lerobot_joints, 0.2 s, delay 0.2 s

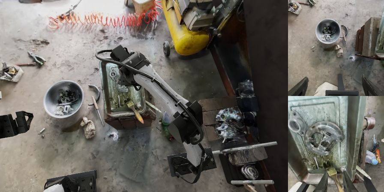R joints 30 126 123 -76 5 36, 414 -63 474, 21 4 -98, -10 -99 -6, 23. L joints 13 77 99 -85 6 12, 275 338 643, 48 1 -88, 0 -100 -1, 92. Camera 109 -66 1156, 31 -6 -95, -18 -98 0
{"right_j1.pos": 29.9, "right_j2.pos": 126.0, "right_j3.pos": 123.0, "right_j4.pos": -75.7, "right_j5.pos": 4.7, "right_j6.pos": 35.8, "right_grip.pos": 25, "left_j1.pos": 13.4, "left_j2.pos": 77.0, "left_j3.pos": 99.5, "left_j4.pos": -84.5, "left_j5.pos": 6.3, "left_j6.pos": 12.2, "left_grip.pos": 100}

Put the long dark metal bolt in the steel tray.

{"right_j1.pos": 20.1, "right_j2.pos": 115.7, "right_j3.pos": 105.9, "right_j4.pos": -66.2, "right_j5.pos": -0.5, "right_j6.pos": 26.0, "right_grip.pos": 26, "left_j1.pos": 13.4, "left_j2.pos": 77.0, "left_j3.pos": 99.5, "left_j4.pos": -84.5, "left_j5.pos": 6.3, "left_j6.pos": 12.2, "left_grip.pos": 100}
